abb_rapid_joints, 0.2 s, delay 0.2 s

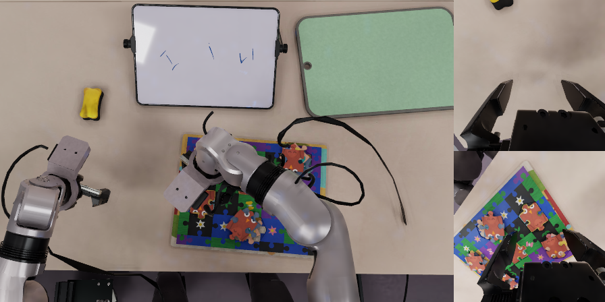R joints -100 -13 92 42 25 -1 75, 285 45 45, -22 17 -96, 66 75 -2, 79. L joints -52 75 -33 8 -51 76 -31, 291 275 47, 26 -10 -96, -35 -94 0, 86. Camera 151 -1 859, 24 0 -97, -2 -100 -1
T_ROB_R: MoveAbsJ [-100.3,-13.5,92.1,42.0,24.6,-1.0,74.6], vmax, fine, tool0;
T_ROB_R: g_MoveTo 78.7;
T_ROB_L: MoveAbsJ [-51.6,75.5,-32.8,7.8,-51.3,75.9,-30.9], vmax, fine, tool0;
T_ROB_L: g_MoveTo 86.4;

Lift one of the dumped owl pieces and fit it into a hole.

T_ROB_R: MoveAbsJ [-100.2,-15.1,90.4,38.5,30.6,19.9,68.5], vmax, fine, tool0;
T_ROB_R: g_MoveTo 79.7;
